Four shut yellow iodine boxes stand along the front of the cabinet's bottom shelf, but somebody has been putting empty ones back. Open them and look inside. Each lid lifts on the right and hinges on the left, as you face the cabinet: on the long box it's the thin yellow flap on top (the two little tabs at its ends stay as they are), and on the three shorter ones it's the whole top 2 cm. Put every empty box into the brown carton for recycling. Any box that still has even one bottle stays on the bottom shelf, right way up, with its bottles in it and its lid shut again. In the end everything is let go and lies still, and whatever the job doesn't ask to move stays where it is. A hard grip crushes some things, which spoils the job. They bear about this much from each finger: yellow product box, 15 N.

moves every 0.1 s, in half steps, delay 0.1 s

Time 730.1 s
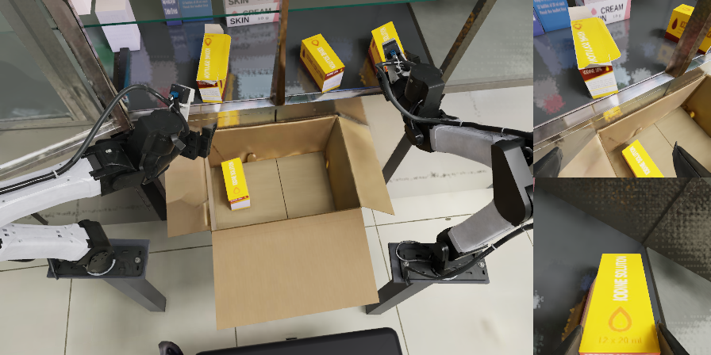C563 R583695428498519598584447512055 L467694382535547581592498462085

R486496497509502431500
R493498497505502453500
R498500495501502470500
R501502496499502485500
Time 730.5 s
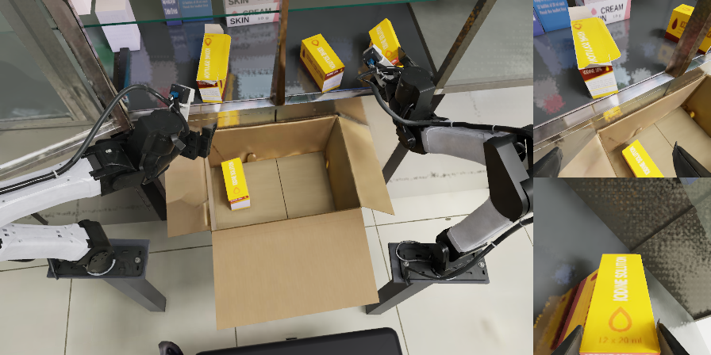C563 R581694428502515599564424510055 L467694382535547581592498462085

R501502496499502491500
R501502496
R501502496
R503502497
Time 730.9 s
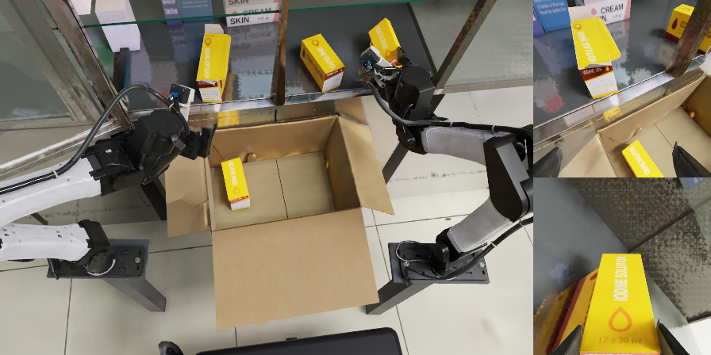C563 R581694428502514599561421510055 L467694382535547581592498462085

R503502497
R503502497
R503502497
R503502497
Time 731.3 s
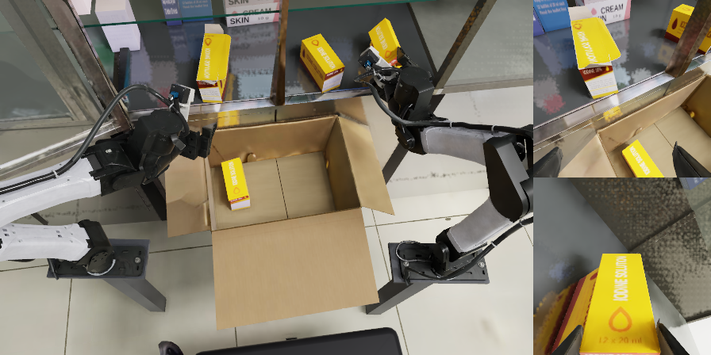C563 R580694428503514599560421510055 L467694382535547581592498462085

R503502497
hold
R503502497499502502536
R503502499499502502536
R499498497501500503518
